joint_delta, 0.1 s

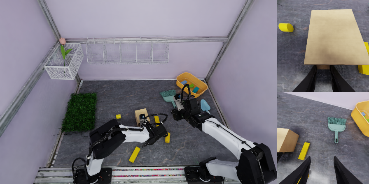R joints 21 72 46 -19 0 0, 334 -182 138, 66 24 -72, 34 -94 0, 55. L joints -64 111 65 -32 -44 -72, 266 28 34, 68 18 -71, 23 -97 -3, 31. Camera -126 59 878, 64 -1 -77, -1 -100 0

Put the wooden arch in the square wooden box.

R500500500500500500501 L490484505456496481514
